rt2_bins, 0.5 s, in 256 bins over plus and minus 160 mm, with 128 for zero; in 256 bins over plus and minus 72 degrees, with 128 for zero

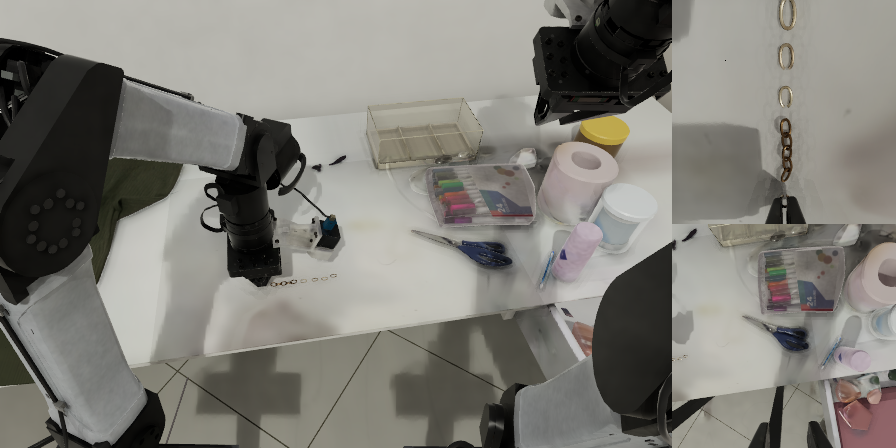R 273 -239 294, 43 2 -90, 2 -100 -2, 23. L 264 96 20, 0 1 -100, -99 -17 0, 5. Camera -130 -22 560, 68 1 -73, 1 -100 -1

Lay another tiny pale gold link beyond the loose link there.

0 128 128 128 128 128 128 190 130 128 136 128 128 127 191
